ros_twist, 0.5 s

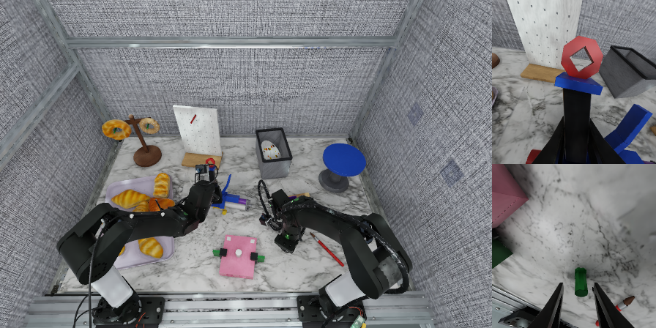R 195 -194 27, -2 -1 -100, 81 -58 -1, 42. L 389 73 127, 90 -14 -41, -7 -98 18, 25. Camera -128 -44 878, 63 -1 -78, -1 -100 0

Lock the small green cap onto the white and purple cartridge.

right_twist: {linear: {x: 0.001, y: 0.001, z: 0.000}, angular: {x: 0.00, y: 0.01, z: 0.00}}
right_gripper: {position: 0.000}
left_twist: {linear: {x: 0.000, y: 0.000, z: 0.000}, angular: {x: 0.00, y: 0.00, z: 0.00}}
left_gripper: {position: 0.000}
